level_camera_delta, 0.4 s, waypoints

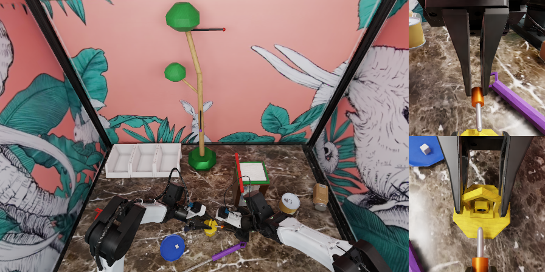R 72 802 299, -69 71 16, 22 0 97, 11. L 12 805 314, 94 22 -27, -27 0 -96, 29. Camera 882, -1 71 70, 100 1 0

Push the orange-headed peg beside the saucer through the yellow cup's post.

R488500506500500502489 L500500499501498501471
